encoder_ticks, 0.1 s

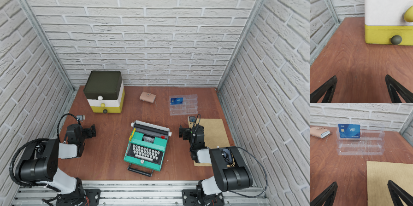R joints 7 84 17 43 5 -1, 364 -277 73, 90 1 -43, 4 -100 6, 93. L joints 7 91 21 41 -2 5, 372 362 53, 86 15 -48, 13 -99 -8, 93. Camera -124 -56 905, 63 -1 -78, 0 -100 1
2130,3008,2244,2532,2110,2036,93,2133,3085,2288,2516,2025,2100,93

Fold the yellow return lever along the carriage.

2136,2958,2269,2441,2111,2048,93,2096,3119,2304,2560,2018,2082,93
